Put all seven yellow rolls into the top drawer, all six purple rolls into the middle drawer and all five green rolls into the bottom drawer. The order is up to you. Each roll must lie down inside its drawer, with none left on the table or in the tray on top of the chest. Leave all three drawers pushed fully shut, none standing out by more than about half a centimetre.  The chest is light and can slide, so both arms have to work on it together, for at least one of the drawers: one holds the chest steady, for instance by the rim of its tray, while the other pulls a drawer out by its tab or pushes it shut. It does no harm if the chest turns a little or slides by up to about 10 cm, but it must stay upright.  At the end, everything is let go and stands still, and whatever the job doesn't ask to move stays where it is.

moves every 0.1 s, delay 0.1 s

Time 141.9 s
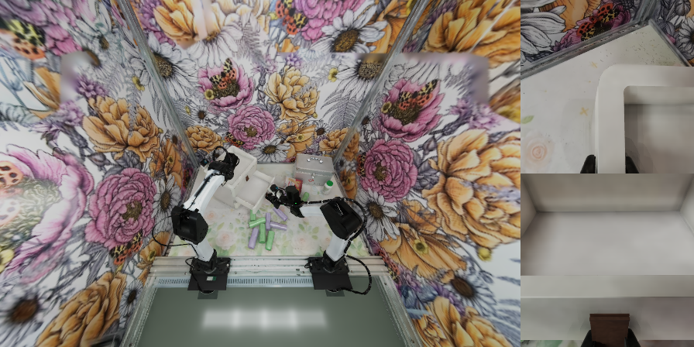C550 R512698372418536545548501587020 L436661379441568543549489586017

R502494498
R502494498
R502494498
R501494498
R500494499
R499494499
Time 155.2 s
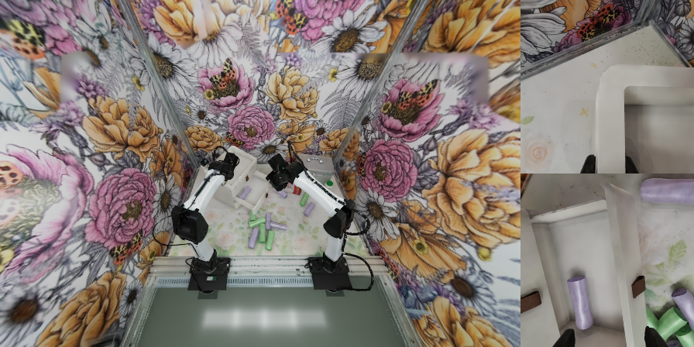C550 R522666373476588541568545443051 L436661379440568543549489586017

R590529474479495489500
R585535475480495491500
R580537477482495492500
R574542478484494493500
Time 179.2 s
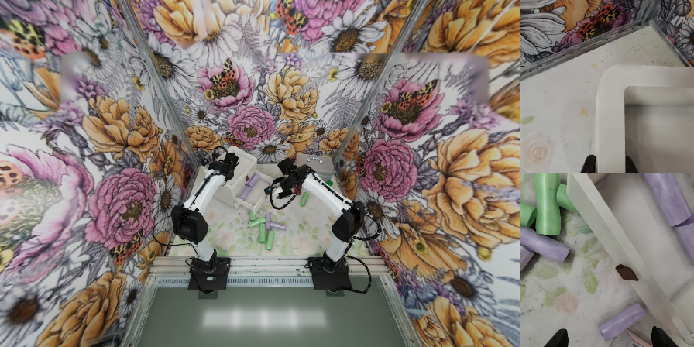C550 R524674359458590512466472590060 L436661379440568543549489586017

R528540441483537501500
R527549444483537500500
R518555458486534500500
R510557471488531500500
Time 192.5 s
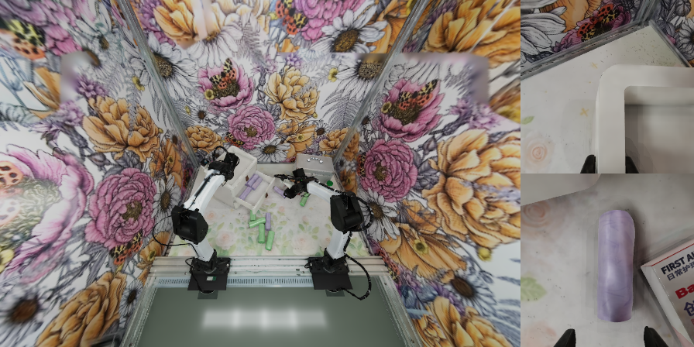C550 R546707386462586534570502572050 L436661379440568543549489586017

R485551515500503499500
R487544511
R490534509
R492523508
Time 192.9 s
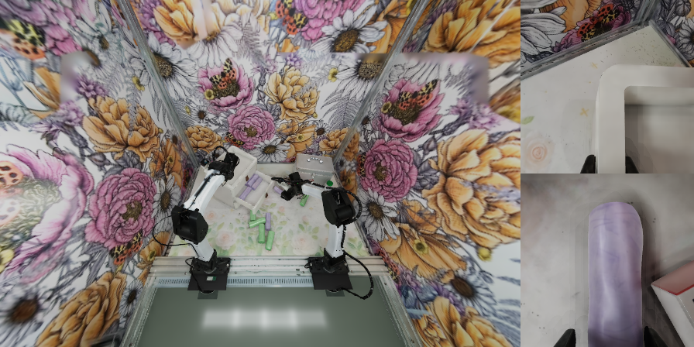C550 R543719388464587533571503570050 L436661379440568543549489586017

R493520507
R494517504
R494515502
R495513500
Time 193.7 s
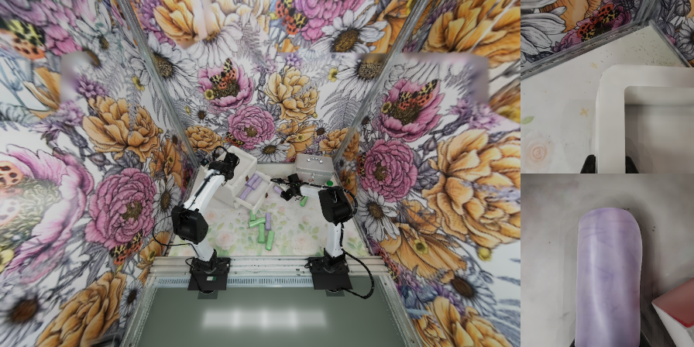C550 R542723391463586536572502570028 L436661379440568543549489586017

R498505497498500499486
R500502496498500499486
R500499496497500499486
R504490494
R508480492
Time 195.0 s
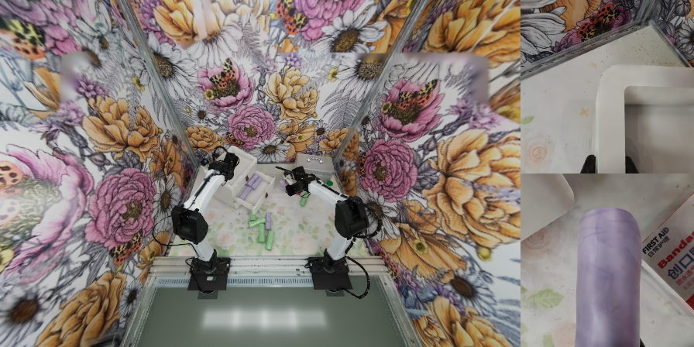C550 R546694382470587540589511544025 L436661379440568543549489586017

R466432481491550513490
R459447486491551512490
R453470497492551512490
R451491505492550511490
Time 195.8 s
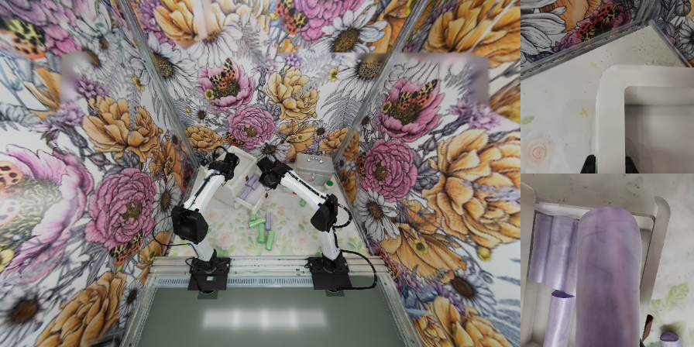C550 R509675382485586548588534466025 L436661379440568543549489586017

R500499507501518502490
R507493505502512501490
R508490503503507500490
R508490503503504499490
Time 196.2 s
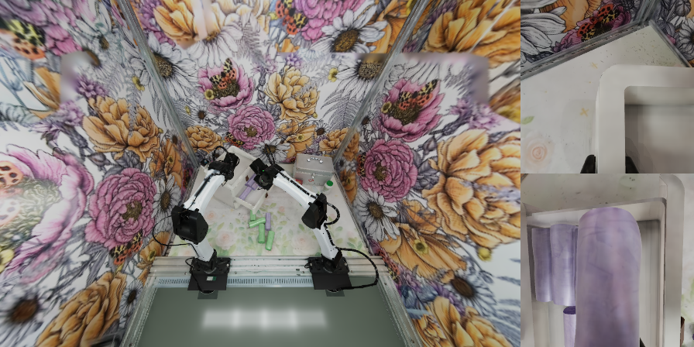C550 R505678383490587549580536452025 L436661379440568543549489586017

R507490502503503499490
R507490502503502498490
R506490502502502499490
R504490501
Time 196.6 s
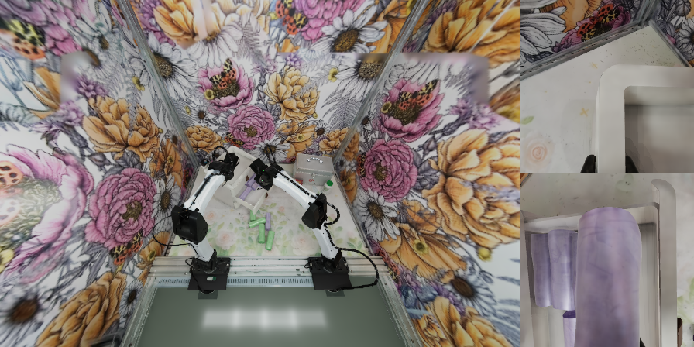C550 R506678384492586550579536450025 L436661379440568543549489586017

R503492501
R502497500
R502499500
hold
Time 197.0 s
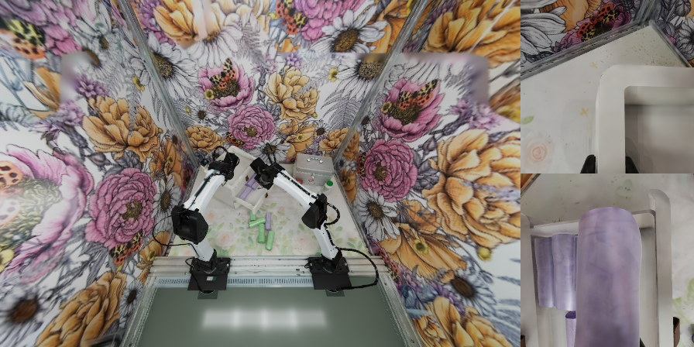C550 R507676384493586551579536450025 L436661379440568543549489586017

hold
hold
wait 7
R499498500
R499498500
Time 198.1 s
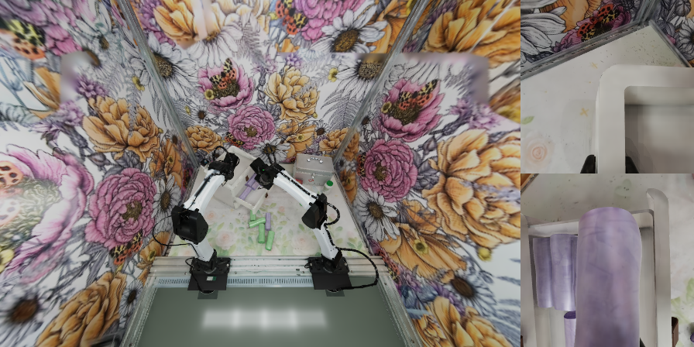C550 R507676384493586551579536450025 L436661379440568543549489586017

R499498500
hold
R493511505
R487524509
R483535513
R481546515
R482549514499499498490
R484549512498499497490
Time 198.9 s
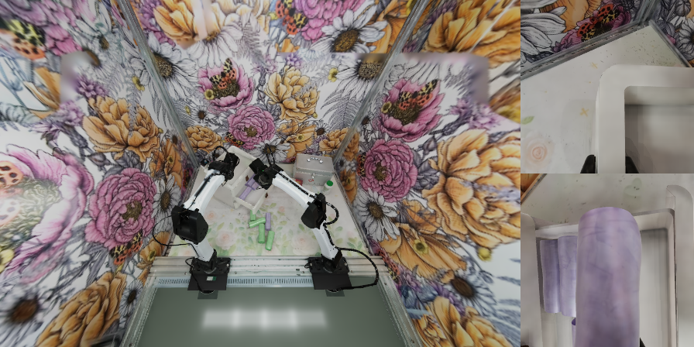C550 R504680387491584553578539451025 L436661379440568543549489586017

R486543509498499498490
R486536509
R489530506
R492528503498499498490
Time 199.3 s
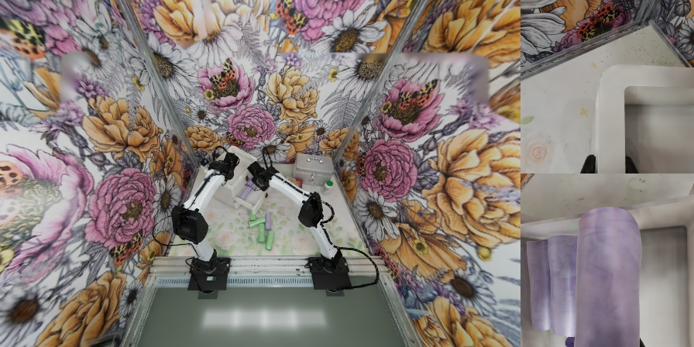C550 R502687390491584553578539451025 L436661379440568543549489586017

R494524501498499498519
R495521500497499497519
R495518500497499497515
R495516500497499497500
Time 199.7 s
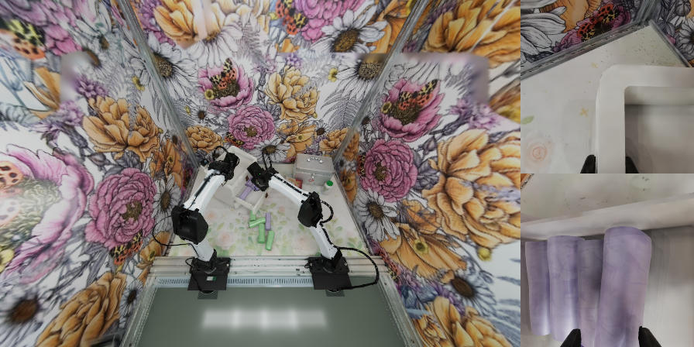C550 R501688390490584553577540451042 L436661379440568543549489586017

R499509497497499497500
R503504494496499496500
R508495492496499496500
R510484491497499497500
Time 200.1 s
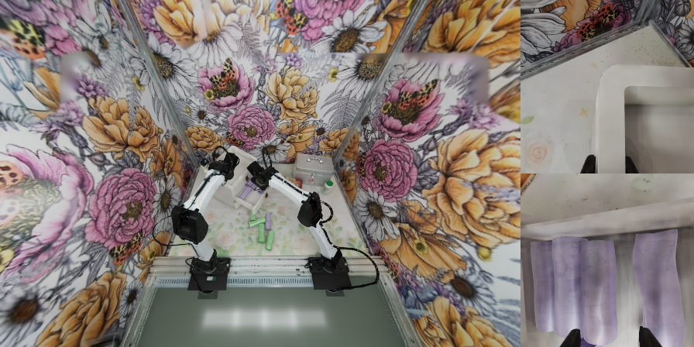C550 R501686390491584553577540451043 L436661379440568543549489586017

R515475487497498497507
R519466483496496498507
R526462465493490499500
R532463449489484501500
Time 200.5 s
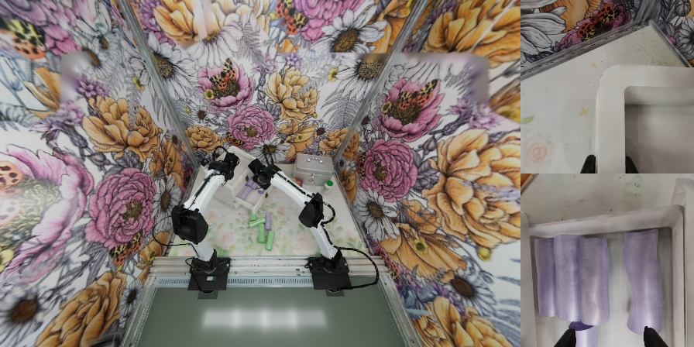C550 R504679386491585551579538451049 L436661379440568543549489586017

R535481435486480501500
R530497431485477502500
R521521433484474503500
R512535439484473505500
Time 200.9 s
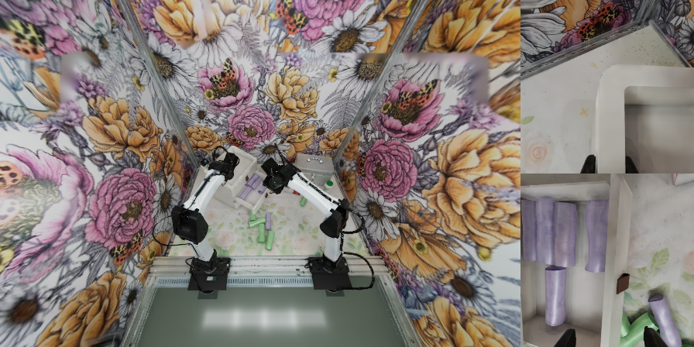C550 R517669366482590540585535461049 L436661379440568543549489586017

R504550446486471508500
R498556450487471510500
R490561460490472513500
R482562470492473515500
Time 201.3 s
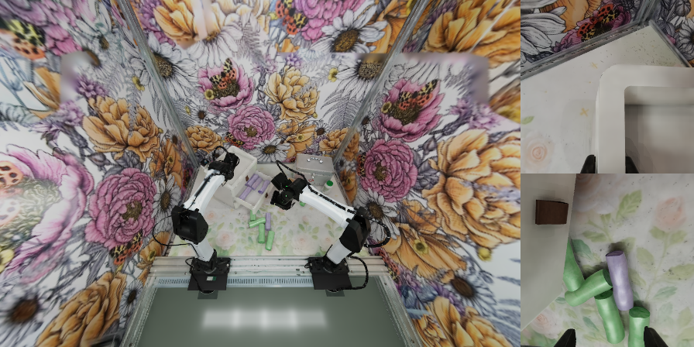C550 R524685347472594518592532477049 L436661379440568543549489586017

R477552484495478514500
R474541494497482513500
R476522502499488511500
R483516502499492507500
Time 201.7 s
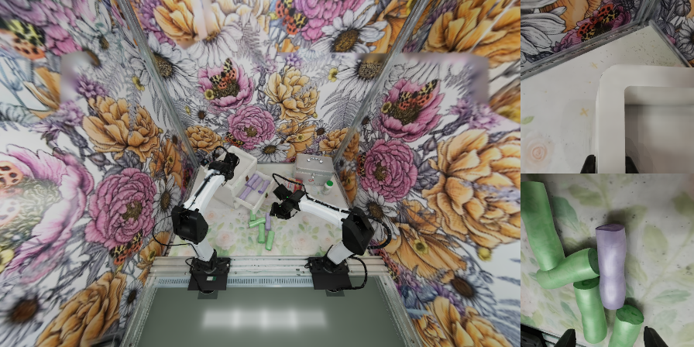C550 R521700340460592506591540491049 L436661379440568543549489586017

R490511500498495504500
R494510499498496501500
R497511498497497500500
R498512497496497500500
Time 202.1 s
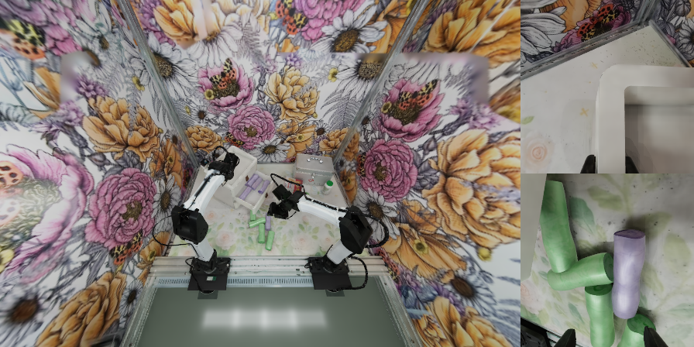C550 R519700341456589506589544495049 L436661379440568543549489586017

R499511497496498499500
R500508498
R500504499
hold
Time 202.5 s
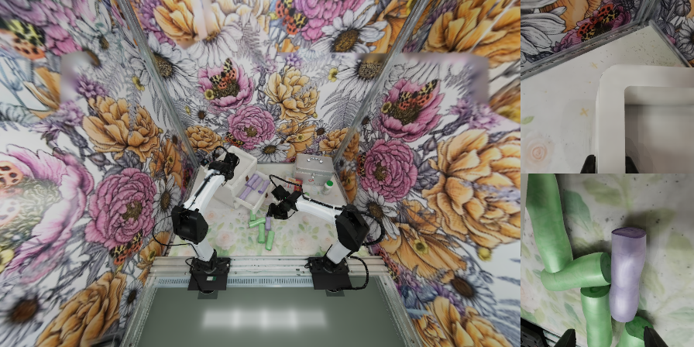C550 R518703340456590503590544496049 L436661379440568543549489586017

hold
hold
R500506501505502492500
R500511501511503485500
R500517503516505477500
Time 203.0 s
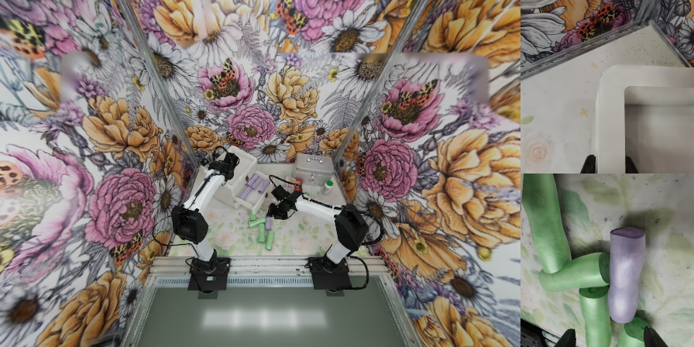C550 R518704340458591503591542497049 L436661379440568543549489586017

R499518505519506474500
R502518510522509472500
R505517514525510471500
R507518514521510476500
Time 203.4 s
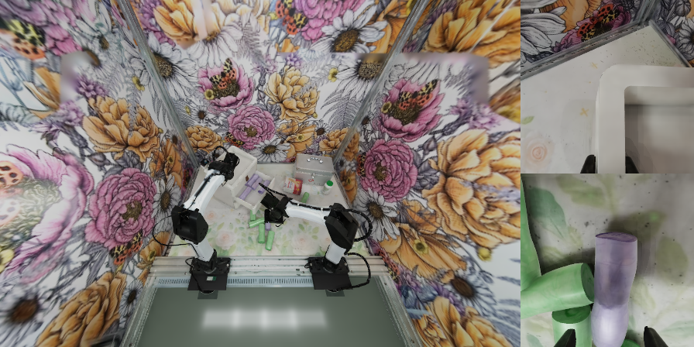C550 R516712339481597517598519501049 L436661379440568543549489586017

R507520514517508483500
R507517513512507490500
R504514512510505495500
R502512508508504497500
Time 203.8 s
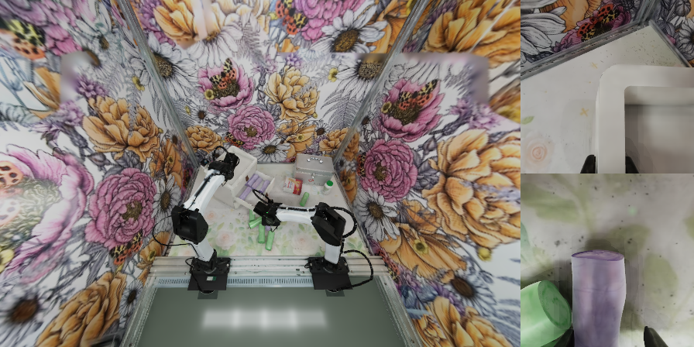C550 R517720341499596529600502498049 L436661379440568543549489586017

R502512505506503498500
R501510503505502498500
R500509503504502499500
R500506502504502499500
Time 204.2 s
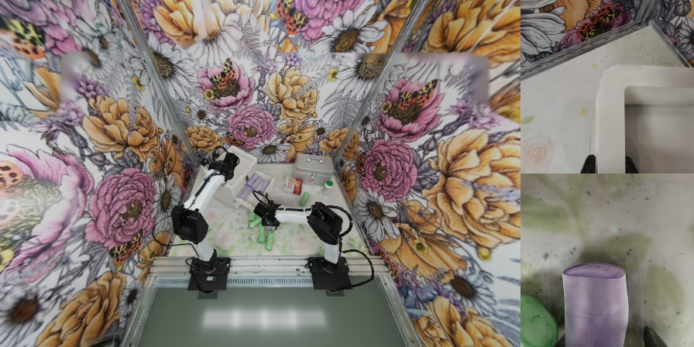C550 R518723342500595531600501497049 L436661379440568543549489586017

R501505501503502498500
R502506501503501498500
R502507500503501498500
R502506500503501498460
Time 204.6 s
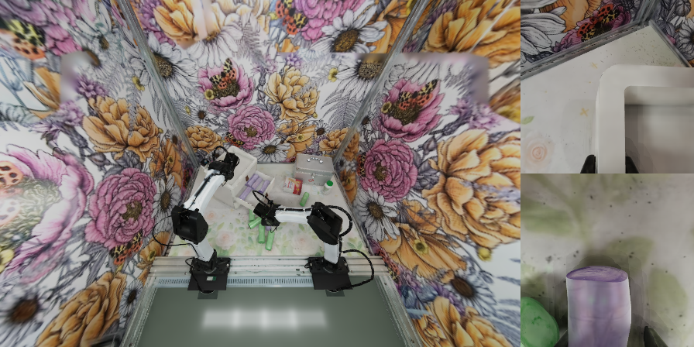C550 R517723342499595532600502497049 L436661379440568543549489586017

R502506500502501498460
R501504499502501498478
R501502498501501499488
R501499498501501499488
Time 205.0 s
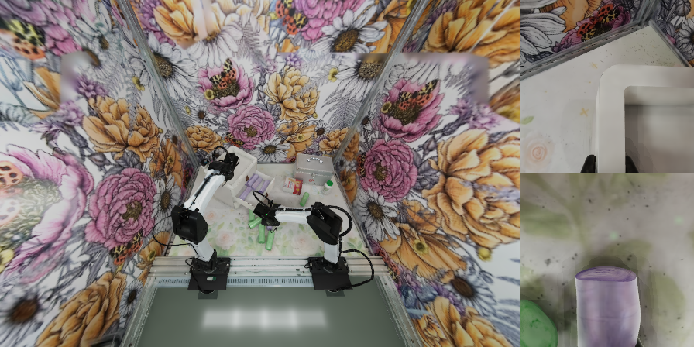C550 R518723343500594534600501496023 L436661379440568543549489586017

R501497498501501499488
R501485498
R501473498
R503454498502504501490
R503436498503506504490
R504413499504511509490
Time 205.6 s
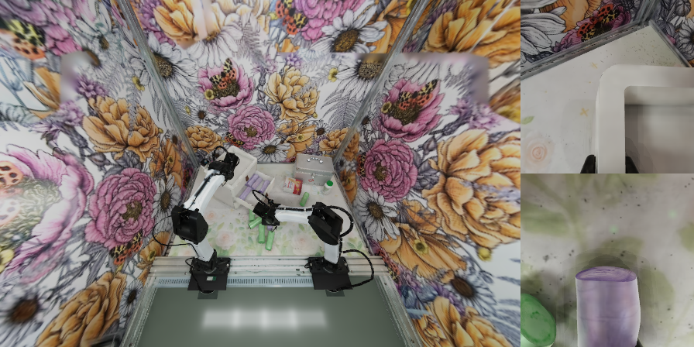C550 R518719342502595533600500495023 L436661379440568543549489586017

R508399499503515512490
R506397505502519514490
R504401508500521514490
R498420517498521512490
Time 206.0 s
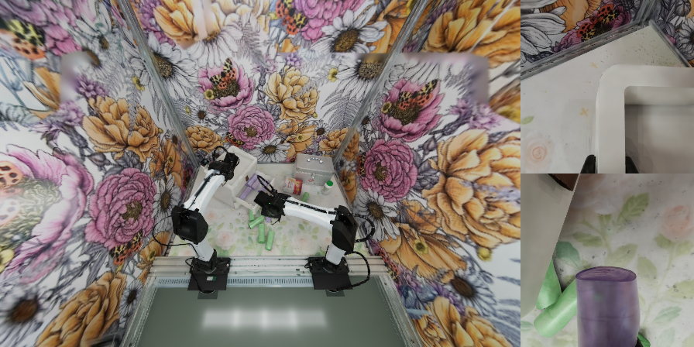C550 R515691345491592537598515484023 L436661379440568543549489586017

R492436520496519510490
R482464526495517508490
R475483529494516506490
R469501531494515507490
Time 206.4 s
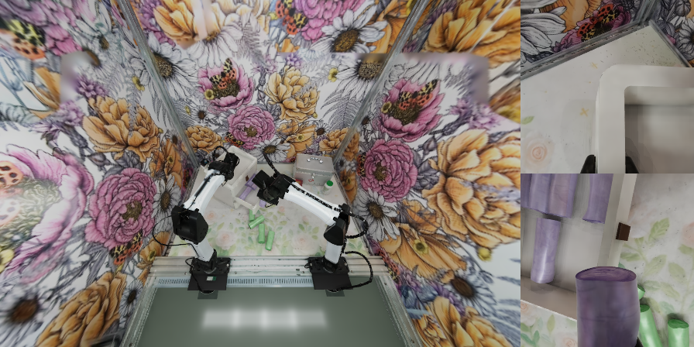C550 R508670355484590540590530468023 L436661379440568543549489586017

R465509533495515508490
R473516525496513507490
R480518518497511506490
R492510508498508504490
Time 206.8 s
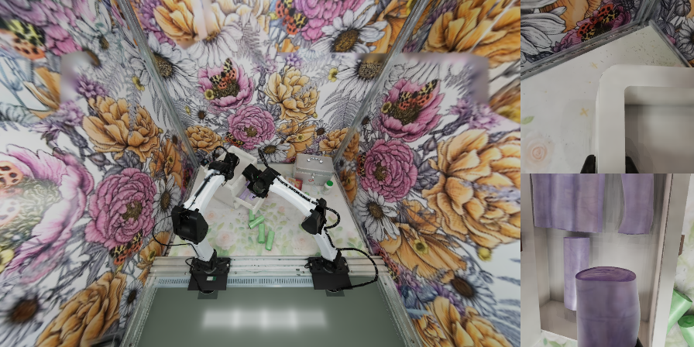C550 R496676365483591537583533455023 L436661379440568543549489586017

R496497506501505505490
R498490505502504505490
R500489504502503504490
R501490503502502503490
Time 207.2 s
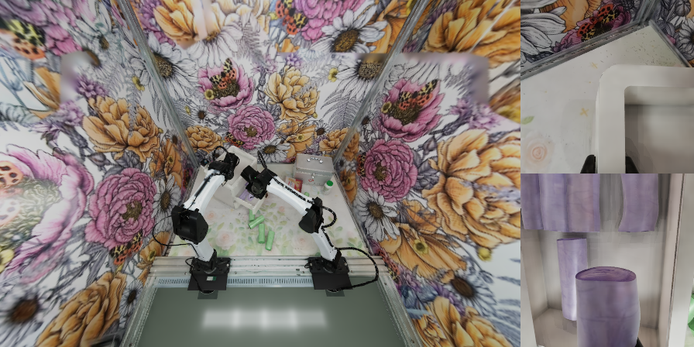C550 R494679366483592536581534452023 L436661379440568543549489586017

R502490503502502502490
R502490502502502502490
R502491501
R502491501
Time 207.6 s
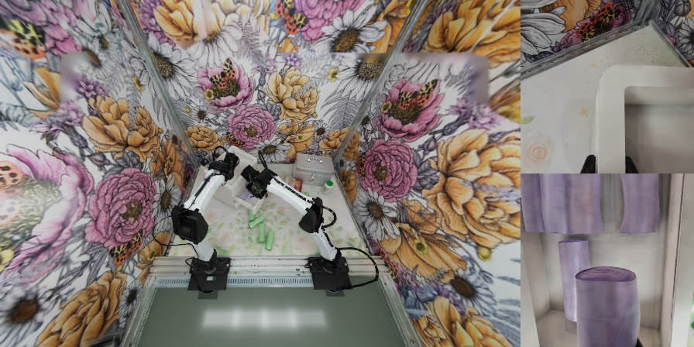C550 R494679367483592536580535451023 L436661379440568543549489586017

R501491500
R502491500
R501493500
R501495501
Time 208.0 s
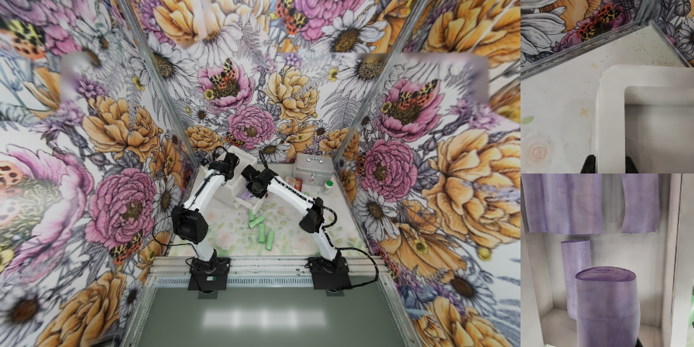C550 R494678367482591537579536450022 L436661379440568543549489586017

hold
hold
hold
R495513504
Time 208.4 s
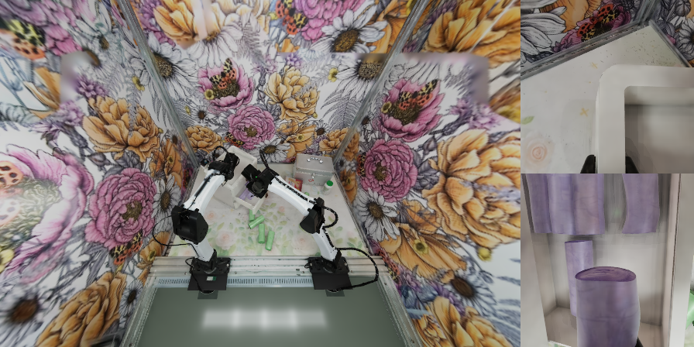C550 R494677367481591538579537450022 L436661379440568543549489586017

R490525508
R485539511
R483550511
R482553511
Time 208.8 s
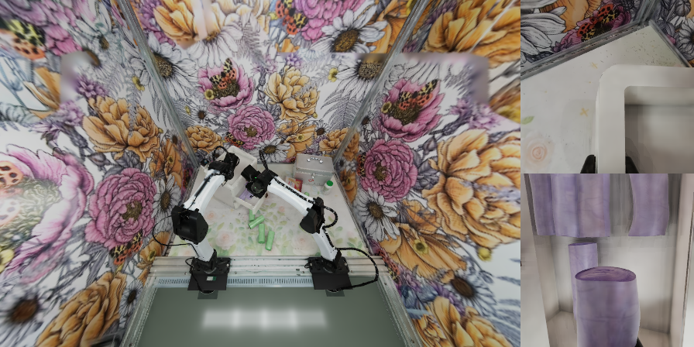C550 R492679368480590539578539451022 L436661379440568543549489586017

R483553511498499498490
R485547508498499498490
R487541506
R489537504
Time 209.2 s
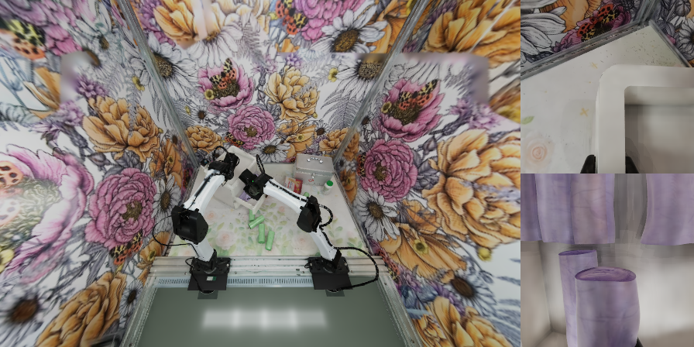C550 R489689371480590540578539451022 L436661379440568543549489586017

R490537503498499497490
R494535501497500497490
R496532499497500496490
R498526498497500496519
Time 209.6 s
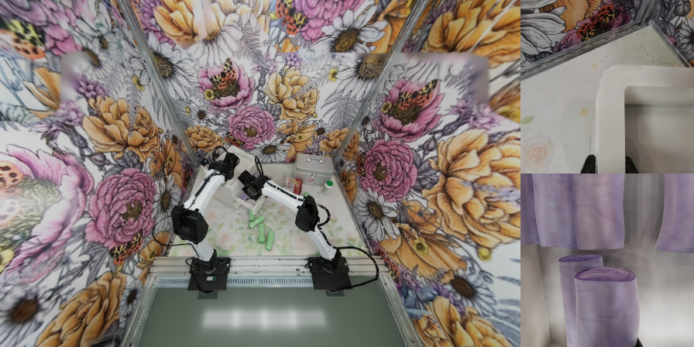C550 R486693373479589540578540451022 L436661379440568543549489586017

R499522498497499496519
R499520498497499496514
R499519498497499496500
R500510497498500498500
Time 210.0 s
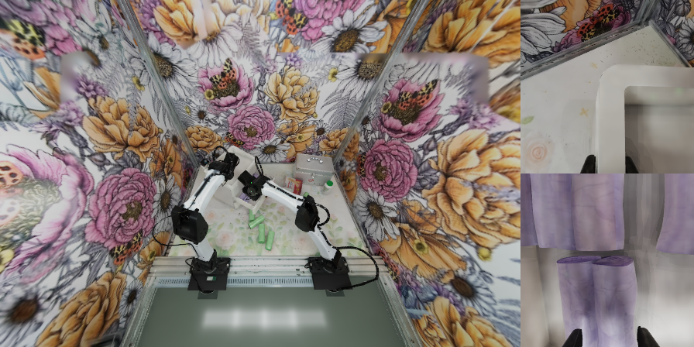C550 R486693373479589541577540451040 L436661379440568543549489586017

R502503496498500499500
R504493495499500500500
R505483493500500501500
R506467492501500504506
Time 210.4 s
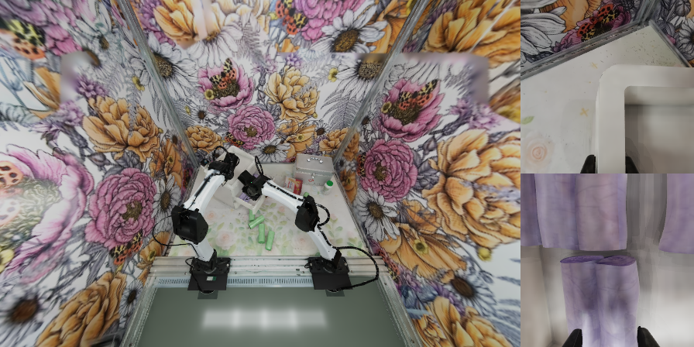C550 R486692373479589541577541451040 L436661379440568543549489586017

R508455491502500506506
R516449489506488505500
R525449488510476503500
R535459487515466500500
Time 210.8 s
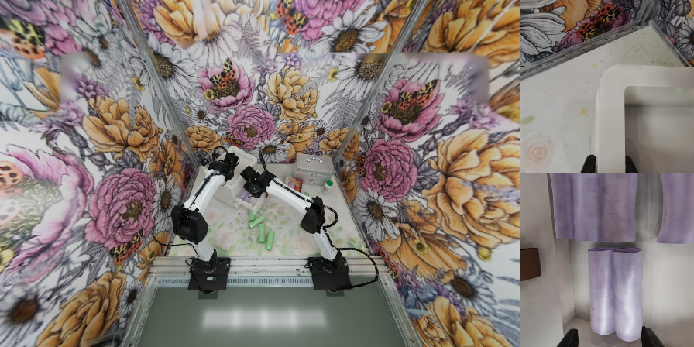C550 R490678371473585545577547456046 L436661379440568543549489586017

R536467489519460500500
R532482490523456500500
R528491491526454500500
R524504493529454500500
